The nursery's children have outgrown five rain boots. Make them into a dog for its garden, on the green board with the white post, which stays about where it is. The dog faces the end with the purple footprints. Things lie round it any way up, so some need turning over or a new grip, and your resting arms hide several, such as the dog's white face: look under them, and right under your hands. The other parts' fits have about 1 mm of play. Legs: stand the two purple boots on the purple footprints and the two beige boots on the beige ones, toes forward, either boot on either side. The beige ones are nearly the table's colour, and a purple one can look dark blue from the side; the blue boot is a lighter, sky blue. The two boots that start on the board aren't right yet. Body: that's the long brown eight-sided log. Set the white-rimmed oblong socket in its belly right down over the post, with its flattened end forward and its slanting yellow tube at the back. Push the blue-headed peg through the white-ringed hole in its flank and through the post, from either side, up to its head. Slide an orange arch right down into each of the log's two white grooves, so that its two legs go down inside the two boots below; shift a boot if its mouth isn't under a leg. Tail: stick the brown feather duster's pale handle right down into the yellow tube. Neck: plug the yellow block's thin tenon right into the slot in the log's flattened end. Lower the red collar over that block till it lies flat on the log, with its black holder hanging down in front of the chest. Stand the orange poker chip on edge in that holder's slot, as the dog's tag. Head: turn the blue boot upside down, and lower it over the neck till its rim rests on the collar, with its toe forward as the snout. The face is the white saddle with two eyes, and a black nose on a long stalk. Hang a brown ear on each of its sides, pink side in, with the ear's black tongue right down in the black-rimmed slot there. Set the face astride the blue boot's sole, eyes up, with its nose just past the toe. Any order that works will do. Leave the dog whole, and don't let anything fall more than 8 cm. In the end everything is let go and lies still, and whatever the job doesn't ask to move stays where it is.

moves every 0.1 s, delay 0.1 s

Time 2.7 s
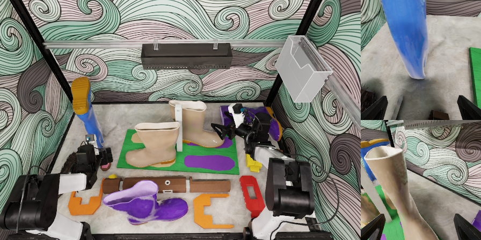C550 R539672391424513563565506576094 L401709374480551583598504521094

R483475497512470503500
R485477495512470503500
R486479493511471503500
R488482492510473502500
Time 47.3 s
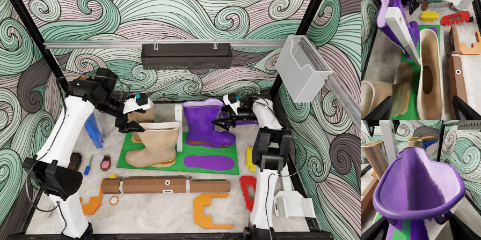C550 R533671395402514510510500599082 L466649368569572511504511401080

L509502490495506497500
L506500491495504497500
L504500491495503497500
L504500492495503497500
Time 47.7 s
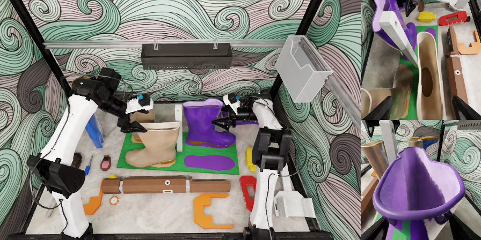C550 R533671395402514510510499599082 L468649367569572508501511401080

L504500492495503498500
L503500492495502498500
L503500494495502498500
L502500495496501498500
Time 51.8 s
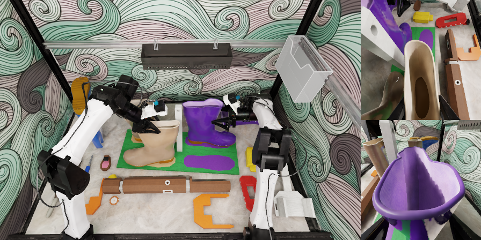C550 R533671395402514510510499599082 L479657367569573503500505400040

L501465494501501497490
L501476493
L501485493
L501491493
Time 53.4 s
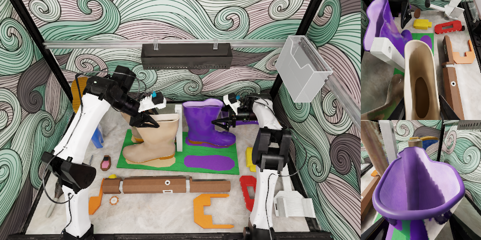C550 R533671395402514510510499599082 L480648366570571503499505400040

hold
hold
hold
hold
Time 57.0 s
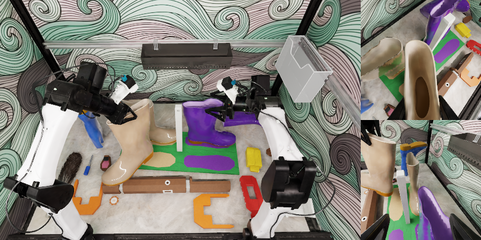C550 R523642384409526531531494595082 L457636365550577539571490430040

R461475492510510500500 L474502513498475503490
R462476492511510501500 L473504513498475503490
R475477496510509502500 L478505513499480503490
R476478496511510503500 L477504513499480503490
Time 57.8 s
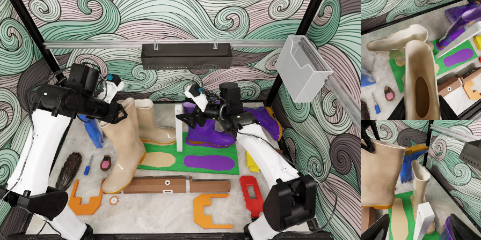C550 R498640376413527541539490591082 L447636364535580549589487457040

R476476492512511506500 L476504515500479502490
R468477487513511506500 L474504515500477502490
R476476489512509506500 L477503515501481503490
R480475493512511507500 L476503515502480503490
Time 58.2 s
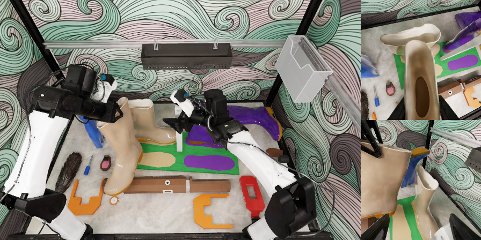C550 R487640371415525546544487589082 L443636365529580552594486470040

R479476493513512508500 L475503515502478502490
R471479490513512509500 L472503515502476502490
R465482486513511509500 L471503516503475501490
R467484490513513510500 L470503517503474501490
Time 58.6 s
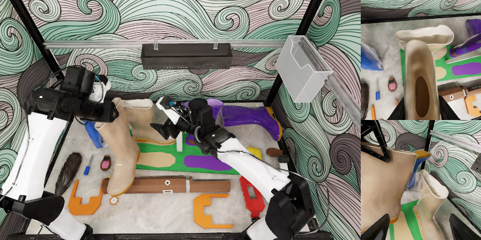C550 R476641367417521551549483586082 L439637365521581555598486484040

R469488495512514511500 L469503517503474501490
R482491502509512509500 L475501517504479502490
R482493501508512509500 L475501516504479502490
R479491498509512510500 L474501515504478502490
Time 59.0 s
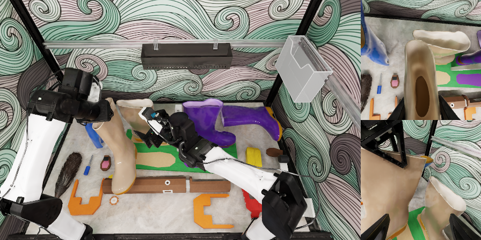C550 R465643362420516557554480582082 L434638366512581558599485501040

R471493493510513511500 L471501515504476502490
R478493493508509510500 L474500514504480502490
R482494495508511510500 L473501514505480502490
R482491495509512512500 L472501514505478502490
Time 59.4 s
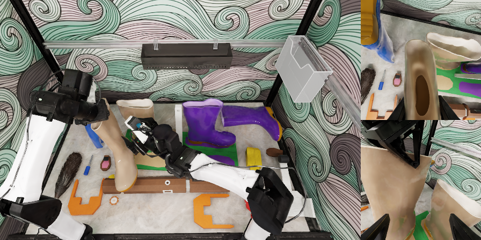C550 R454648358423512562559478578082 L429639367504581559598484515040

R475493493510513513500 L470501514505476502490
R480491491508509511500 L475499514505480502490
R482489493508510512500 L474500514506479502490
R484481495510511514500 L472501513506479502490
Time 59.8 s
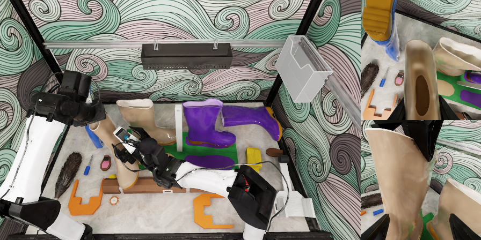C550 R445655355427509567564476573082 L425641368497580559594483528040

R481479495510511515500 L472500513506478502490
R480481492509509513500 L473498513506480503490
R485478495509509513500 L475497513506481503490
R491475500509509513500 L477498512506483503490
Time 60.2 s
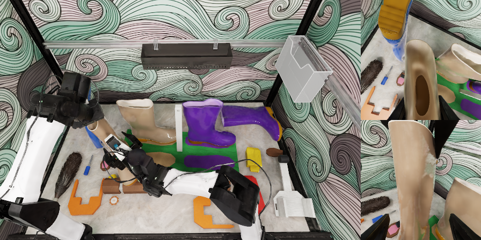C550 R437659352431503572570477568082 L421642368490580559590481540040

R494475502509509512500 L478499511505484503490
R496477501508508511500 L480498511505486503490
R497478499508507510500 L481497511506487504490
R497479498507506510500 L481497511505488504490
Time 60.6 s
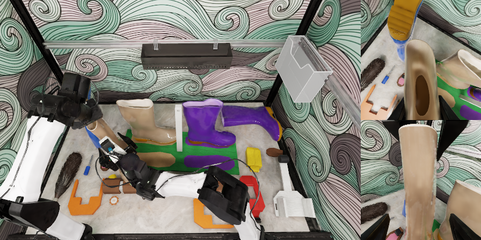C550 R433659353435498576574477563082 L418643368486580559586481546040

R497479498507505510500 L481497511505488504490
R497480498506505510500 L482496510505488504490
R498480498506504509500 L482496510505488504490
R501479498505504508500 L484496510505490504490
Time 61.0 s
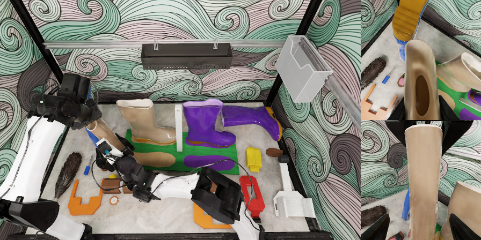C550 R430660353437494578577477560082 L417643368484579559584480550040

R503478498505503508500 L485497510505491504490
R503477498505503508500 L485496510505491504490
R503478497505502507500 L485495510505492504490
R503479497504502507500 L487494510505492504490
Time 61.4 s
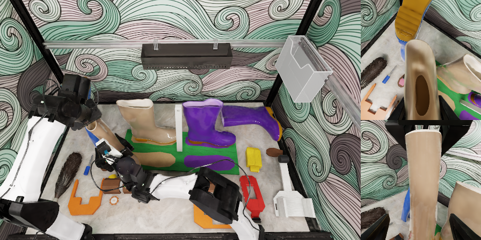C550 R430660353438493578578478559082 L416643369482579559583480552040

R503482497504502506500 L490495508504494504490
R502486498503501505500 L494498506502496503490
R502490499502501503500 L497500504
R501495500 L500502503
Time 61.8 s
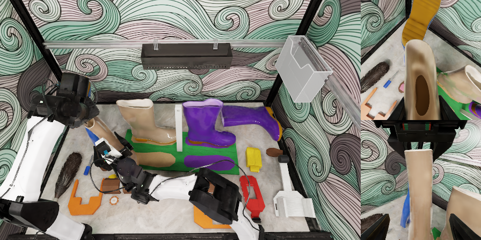C550 R430656352440487579580479557082 L413642370476576561580480556040

L501502502
L502502502
hold
hold
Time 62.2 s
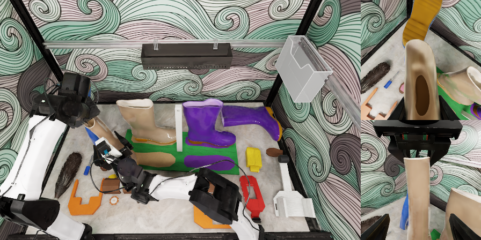C550 R431655352441486579580480556082 L413643371475576560580481557040

L501498499
L501498499
hold
hold
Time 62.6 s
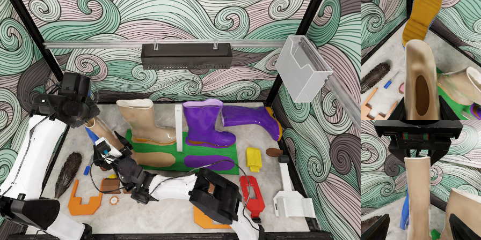C550 R431655352441486579580480556082 L413642371475576560580481557040

hold
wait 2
R493499509
R487498517500499501500
R485499521
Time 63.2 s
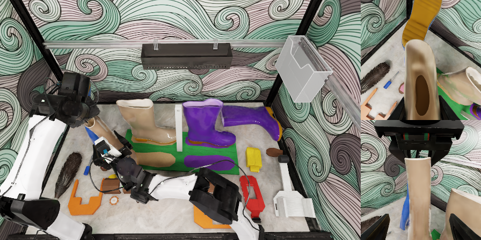C550 R430653353441485579580480556082 L413642371475576560580481557040

R486509521
R489516522499500496500
R490516521499500496500
R493514516499499497500
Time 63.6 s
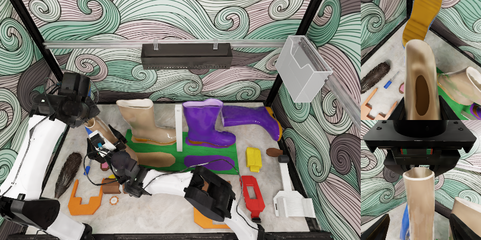C550 R425651357441483579581481556082 L413642371475576560580481557040

R494512513
R495511513
R494510514
R494511514
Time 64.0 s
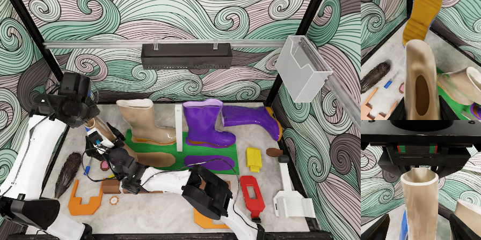C550 R423650359440483579580481557082 L413642371475576560580481557040

R495513513499500498494
R496513512499500498494
R497513511499500498491
R498513511499500497495
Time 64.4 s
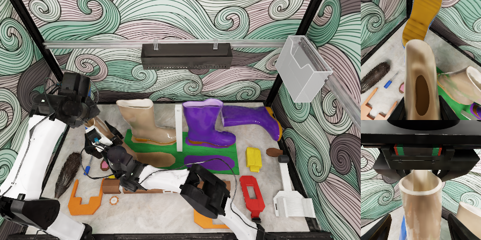C550 R421650361440483578580481557076 L413642371476576560580481557040

R499512510499500498487
R499512509499500498489
R500513508499500498494
R500513508
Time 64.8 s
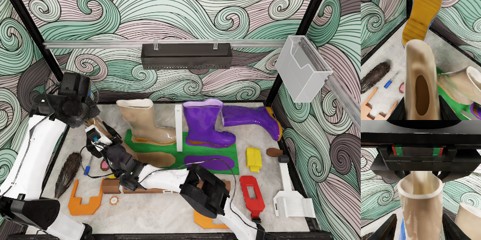C550 R421650361440483579580481557062 L413642371476576560580481557040

R500513508
R500512507
R500508505499500499481
R499503501500499499481
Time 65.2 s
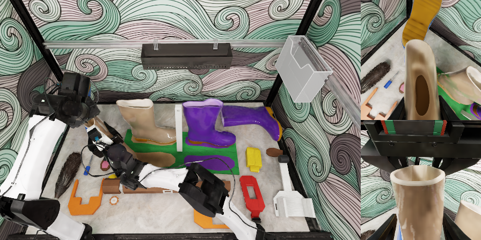C550 R421653364440485579580480556058 L413642371476576560580481557040

R499500499500499500491
hold
hold
hold
R500499499500499500460
